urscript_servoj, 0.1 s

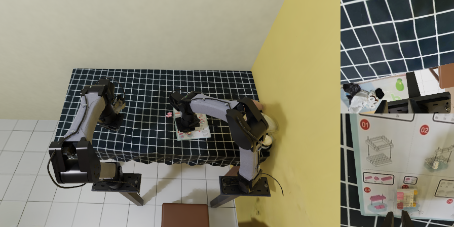R joints 45 111 78 -57 1 30, 248 -30 36, -1 -1 -100, 25 -97 1, 11. L joints 3 74 63 -78 1 18, 201 293 137, -1 0 -100, -25 -97 0, 25. Camera -174 30 879, 52 2 -85, 3 -100 -1
servoj([0.7841, 1.9436, 1.3679, -0.9930, 0.0121, 0.5309]) # right
rq_move(225) # right
servoj([0.0451, 1.2989, 1.0959, -1.3623, 0.0094, 0.3070]) # left
rq_move(185) # left

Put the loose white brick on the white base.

servoj([0.7848, 1.8992, 1.3937, -1.0513, 0.0178, 0.5375]) # right
rq_move(222) # right
rq_move(182) # left
